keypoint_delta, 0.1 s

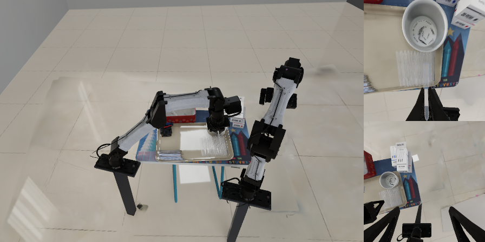R 398 641 796, 14 87 46, 97 -2 -26, 95. L 177 827 814, 15 97 19, 99 -15 3, 9. Camera 953, 0 68 73, 100 0 0

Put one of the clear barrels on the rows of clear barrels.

R500500500 L511534504478503501495499501
